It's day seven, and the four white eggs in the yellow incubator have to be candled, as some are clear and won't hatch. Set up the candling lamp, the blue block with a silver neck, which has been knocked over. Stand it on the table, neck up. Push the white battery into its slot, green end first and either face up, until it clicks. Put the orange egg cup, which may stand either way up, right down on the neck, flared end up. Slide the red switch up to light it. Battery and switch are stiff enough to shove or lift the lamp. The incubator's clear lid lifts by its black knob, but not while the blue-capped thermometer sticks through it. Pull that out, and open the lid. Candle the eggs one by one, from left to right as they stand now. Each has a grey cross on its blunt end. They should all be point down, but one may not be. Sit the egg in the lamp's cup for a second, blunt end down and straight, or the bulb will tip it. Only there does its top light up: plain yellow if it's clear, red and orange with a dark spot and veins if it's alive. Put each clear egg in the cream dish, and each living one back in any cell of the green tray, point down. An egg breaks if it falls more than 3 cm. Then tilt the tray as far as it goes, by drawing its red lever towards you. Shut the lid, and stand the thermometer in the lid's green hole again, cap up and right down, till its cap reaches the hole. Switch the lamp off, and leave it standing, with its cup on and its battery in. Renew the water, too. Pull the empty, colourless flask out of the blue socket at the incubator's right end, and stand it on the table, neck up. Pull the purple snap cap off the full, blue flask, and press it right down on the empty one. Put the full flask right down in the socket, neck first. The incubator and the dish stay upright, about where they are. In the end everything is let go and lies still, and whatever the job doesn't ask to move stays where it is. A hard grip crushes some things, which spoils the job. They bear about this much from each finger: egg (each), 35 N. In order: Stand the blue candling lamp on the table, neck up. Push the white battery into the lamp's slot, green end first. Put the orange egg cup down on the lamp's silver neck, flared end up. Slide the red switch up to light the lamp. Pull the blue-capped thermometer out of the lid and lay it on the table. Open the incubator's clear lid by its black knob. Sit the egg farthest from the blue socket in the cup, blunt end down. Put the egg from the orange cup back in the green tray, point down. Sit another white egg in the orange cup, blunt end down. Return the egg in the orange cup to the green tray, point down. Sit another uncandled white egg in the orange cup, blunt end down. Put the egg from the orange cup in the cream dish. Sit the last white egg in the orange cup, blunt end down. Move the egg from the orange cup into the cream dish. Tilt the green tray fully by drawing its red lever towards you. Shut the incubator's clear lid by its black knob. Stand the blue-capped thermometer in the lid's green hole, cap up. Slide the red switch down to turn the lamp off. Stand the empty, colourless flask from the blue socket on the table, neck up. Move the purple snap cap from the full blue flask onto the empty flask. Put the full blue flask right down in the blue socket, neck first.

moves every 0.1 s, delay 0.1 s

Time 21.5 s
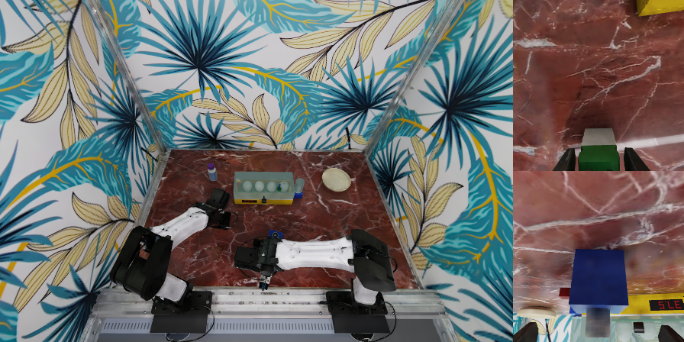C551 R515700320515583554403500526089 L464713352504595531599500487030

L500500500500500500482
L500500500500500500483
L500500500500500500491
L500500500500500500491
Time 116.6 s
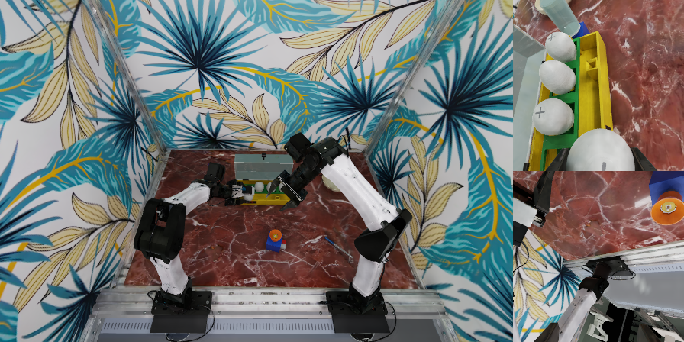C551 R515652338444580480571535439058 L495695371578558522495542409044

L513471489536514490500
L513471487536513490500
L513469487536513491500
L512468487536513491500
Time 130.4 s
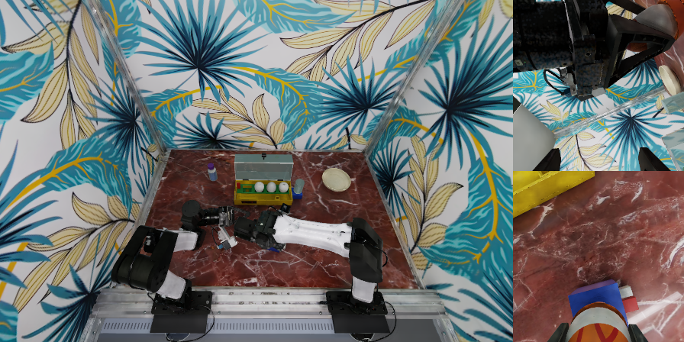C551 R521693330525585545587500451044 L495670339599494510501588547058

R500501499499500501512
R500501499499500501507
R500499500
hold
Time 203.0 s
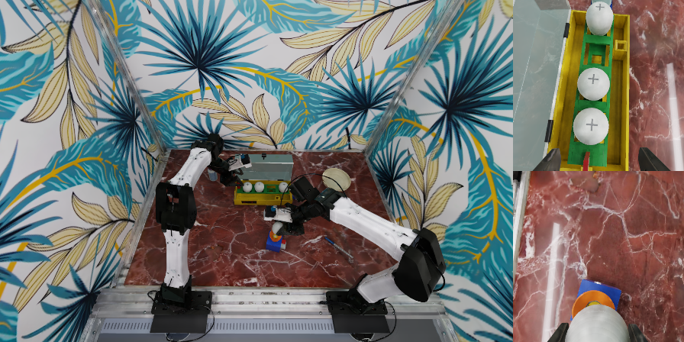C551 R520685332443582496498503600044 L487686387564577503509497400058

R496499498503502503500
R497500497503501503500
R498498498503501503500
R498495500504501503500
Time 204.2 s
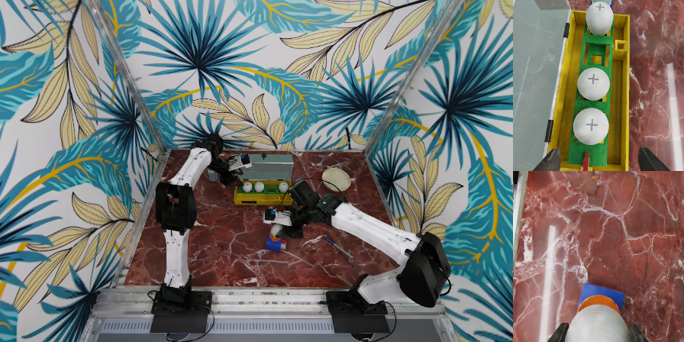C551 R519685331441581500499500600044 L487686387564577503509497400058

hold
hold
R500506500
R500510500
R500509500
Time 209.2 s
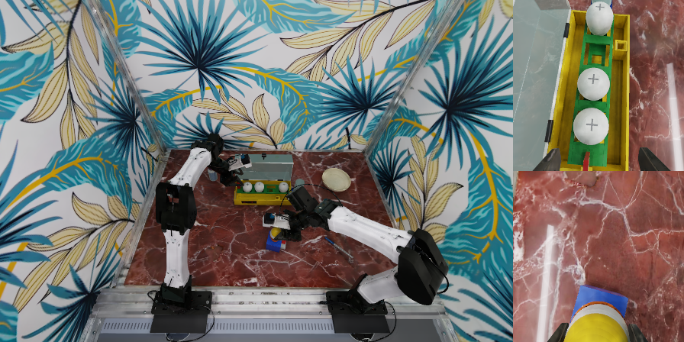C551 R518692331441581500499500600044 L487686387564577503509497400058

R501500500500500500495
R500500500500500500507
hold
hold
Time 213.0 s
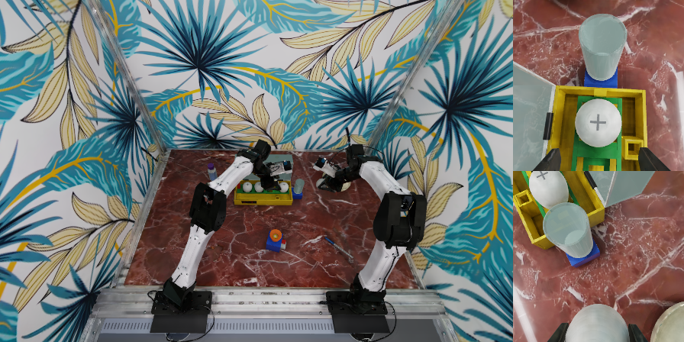C551 R573692389450582527548501588044 L527696389561579504507500400058

R518499526502504502500
R520500525501504502500
R520500528501505502500
R525500535502506502500
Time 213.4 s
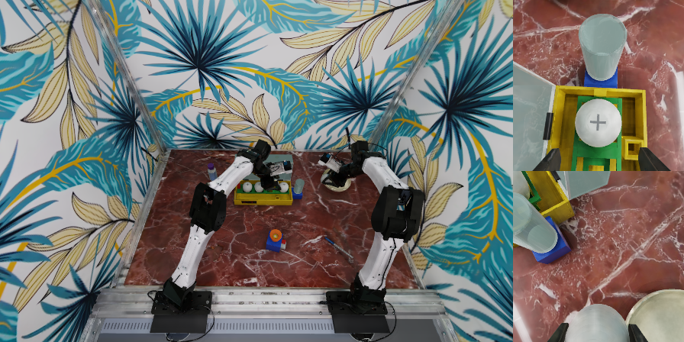C551 R580693398452582530553500585044 L527696389561579504507500400058

R519500525501505503500
R520502524501506503500
R520504525500506503500
R524505533501507503500
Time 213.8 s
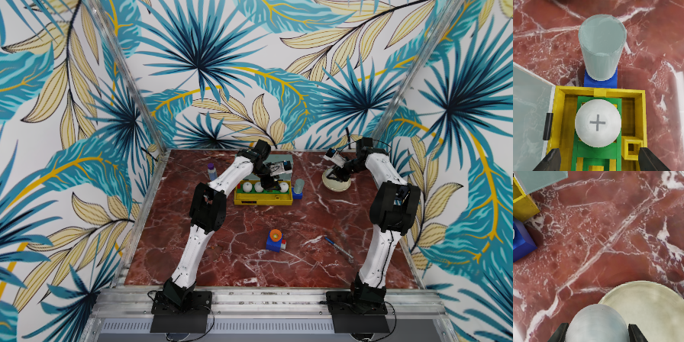C551 R588695406454582534558499582044 L528696389561579504506500400058

R519504525500506503500
R515512518500505503500
R509517512499504502500
R505515511500502502500
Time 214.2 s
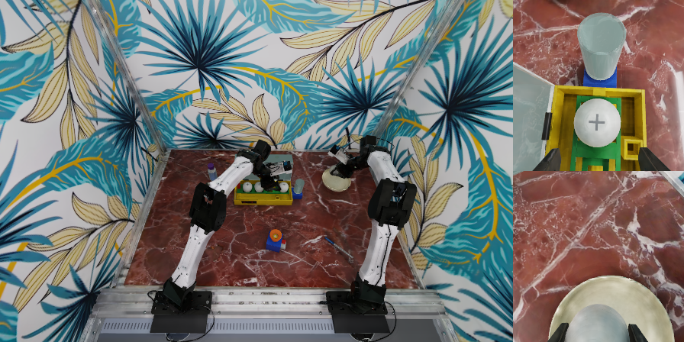C551 R594700412455582536562500578044 L527696389561579504506500400058

R504517510
R503515510502501501500
R503513509503501501500
R502512506502501501500
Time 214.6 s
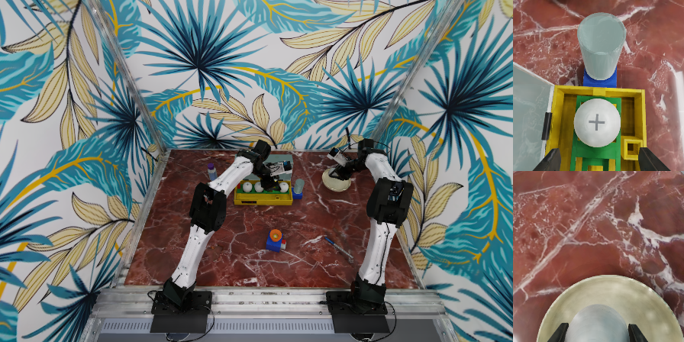C551 R595705414455582536563500578044 L527696389561579504506500400058

R501515504
R501514504
R501514504
R501515503
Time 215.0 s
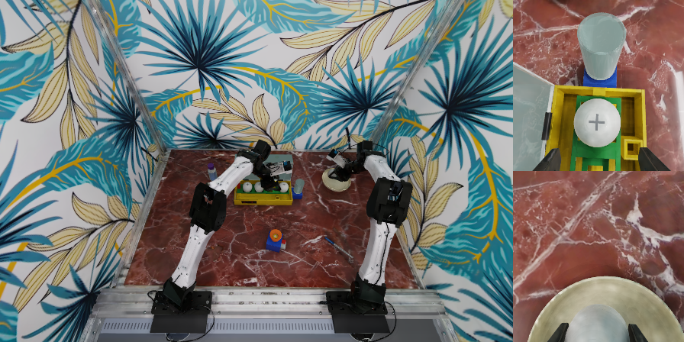C551 R595708414455582537563499578044 L527696389561579504506500400058

R501515503
R501514503
R501512503
R501509502
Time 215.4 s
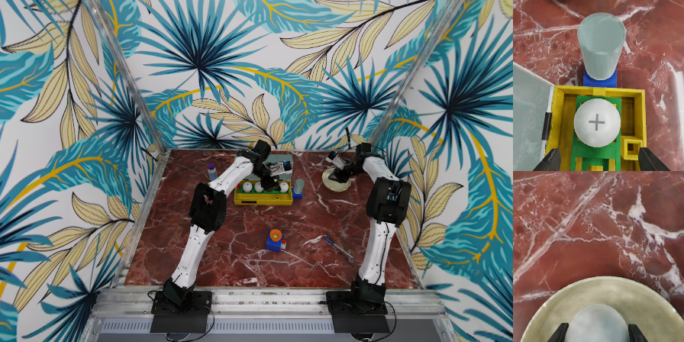C551 R595711414455582537563499578044 L527696389561579504506500400058

R501507502
R501505502
R501505502
R501505502
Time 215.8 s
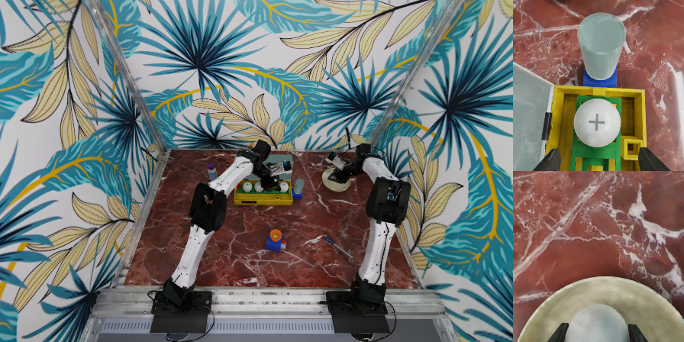C551 R595712414456582537563499578044 L527696389561579504506500400058

R501505502
R501504501
hold
hold
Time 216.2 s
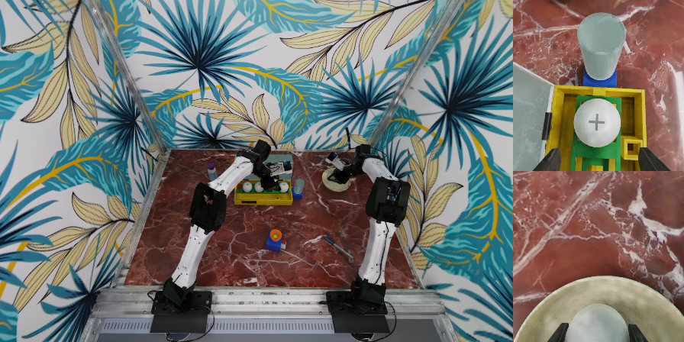C551 R595713415455581537564500577044 L527696389561579504506500400058

hold
hold
R499500501501500501515 L505505501
R499500500501500501515 L510510501
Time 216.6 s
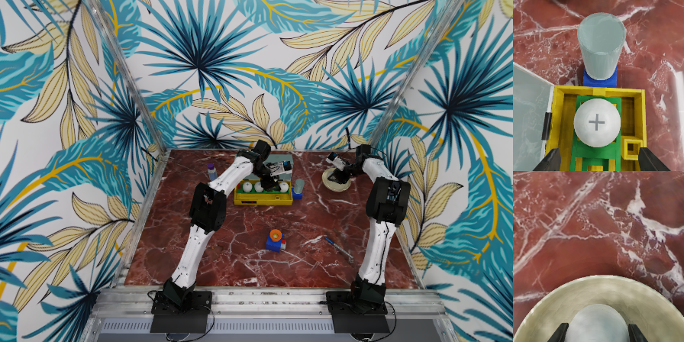C551 R595713415455581537564500577048 L527696389561579504506500400058

R499490500500500501510 L514515502
R500481498 L517520503
R500481498 L514521502
R500476499 L516525502
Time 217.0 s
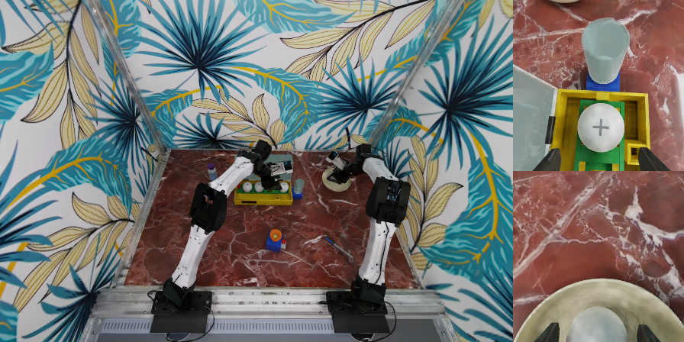C551 R595710416454580538564499577058 L529697390562578505507501400058

R500475497 L515524502
R500473497 L514523504
R500476498 L512519504
R500476498 L509515504
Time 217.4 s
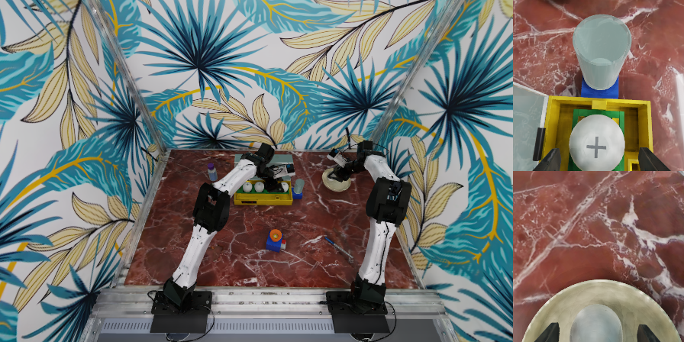C551 R595707416454580537564500577058 L532701389562578503506499400058

R500478497 L507511504
R500476498 L506510505
R501475499 L506511504
R501474499 L506511504
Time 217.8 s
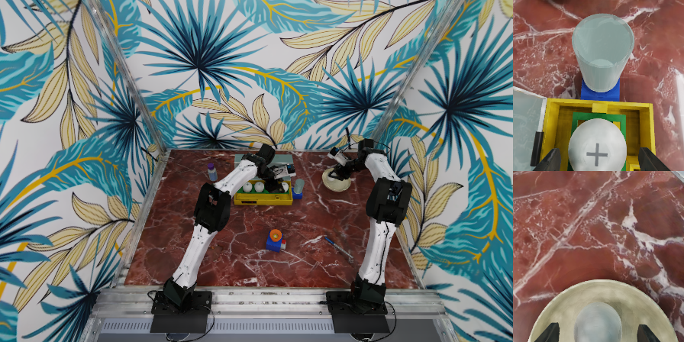C551 R595705415454581536564502577058 L533701390563578504506500400058

R500474499 L505510503
R500477498 L503508502
R500480497 L501504501
R500482498
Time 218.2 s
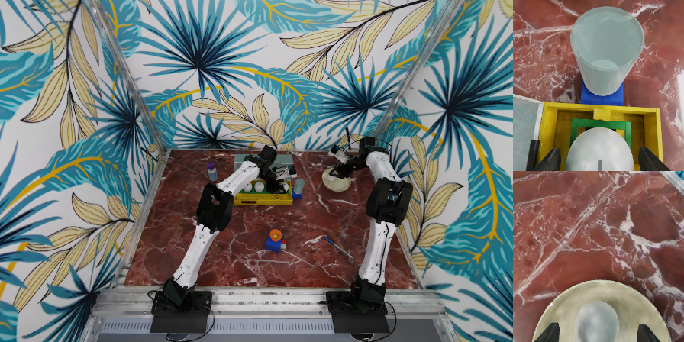C551 R595702415454581536564502577058 L534705390561579504507500400058

R500482499 L499498501
R501482500
R501482500
R501483500503500499500
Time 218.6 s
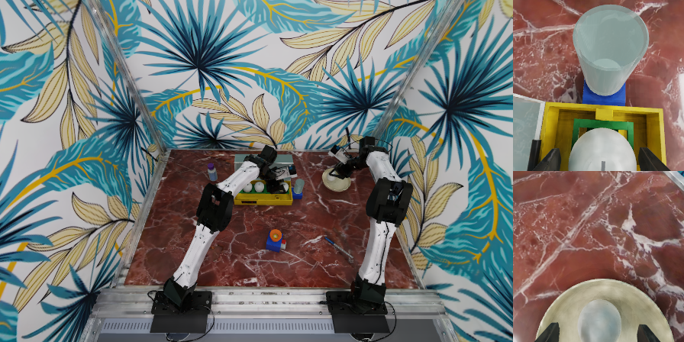C551 R595702415454581536564502577058 L534705390561579504507500400058

R501486499
R500488500
R500493500
hold
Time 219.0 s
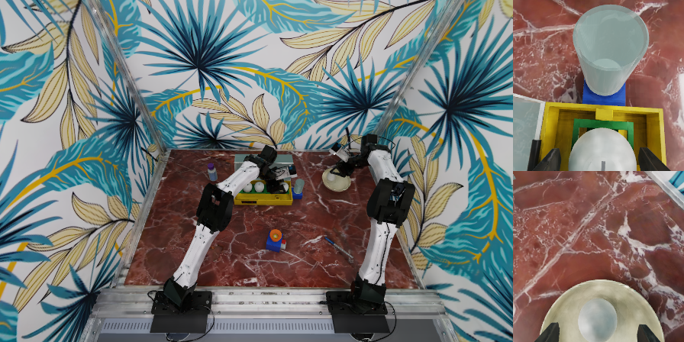C551 R595697415454580539564499577058 L534705390561579504507500400058

R500504499
R500504499
R500504499
R500504499
R500504499
R500504499
R500504499
R500504499
R500502500
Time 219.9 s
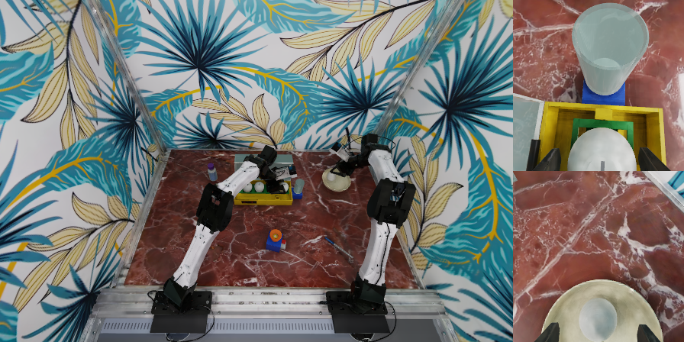C551 R595697415454580538564500577058 L534705390561579504507500400058

R500502500
L500498500
L500498500
L501498500
L501497500
L501497501
L500497501501500500495
L500497501501500500495
L500497501501500500494
L500498501500500500494
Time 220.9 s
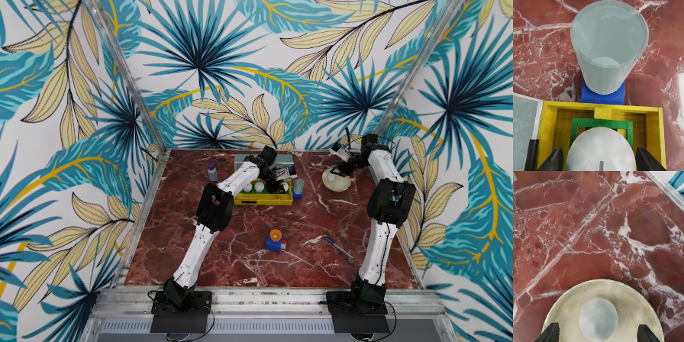C551 R595697415454580538564500577058 L534705390561579504507500400053

L500498501500500500494
L501497501500500500494
L500498500500500500494
L500499500500500500494
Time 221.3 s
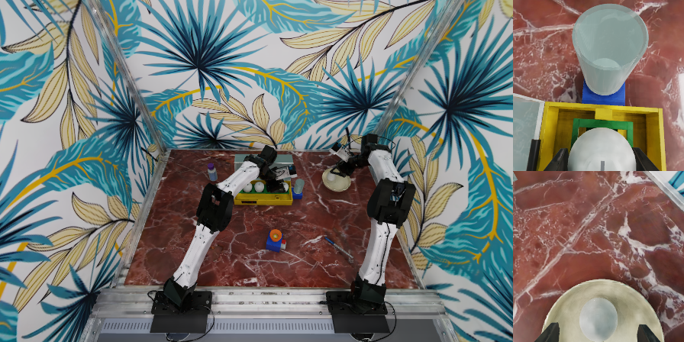C551 R595697415454580538564500577058 L534704390561579504507500400044

L500501500500500500494
L500502500500500500495
L500502500500500500495
L500501500500500500507
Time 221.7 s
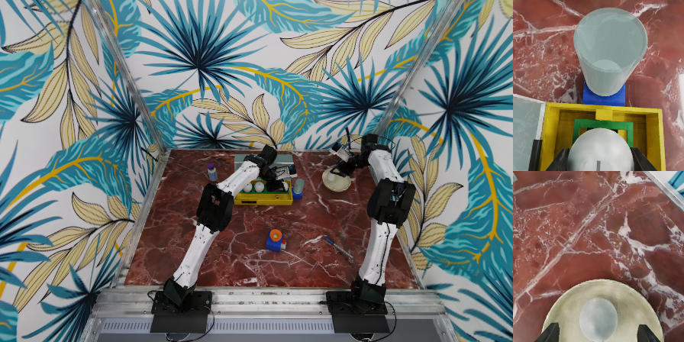C551 R595697415454580538564500577058 L534704390561579504507500400044

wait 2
R500502500
R500502499
R500502499
R500502499
R500502499
R500502499
R500502499
R500502499
R500502499
R500502499
R500502499
R500502499
R500502499
R500502499
R500502499
R500502499
hold
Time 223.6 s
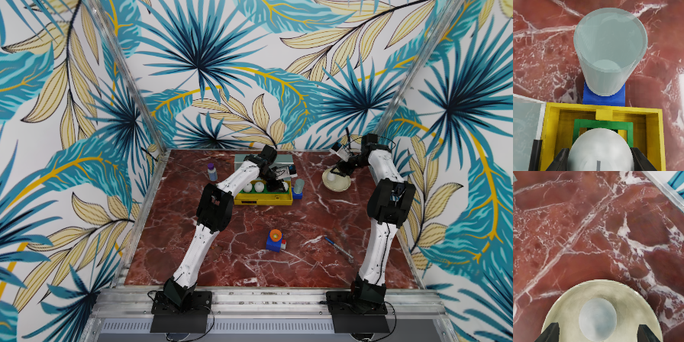C551 R595697415454580538564500577058 L534704390561579504507500400044

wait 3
L498489501
L497477502500499499500
L497465501
L499455500501500497500
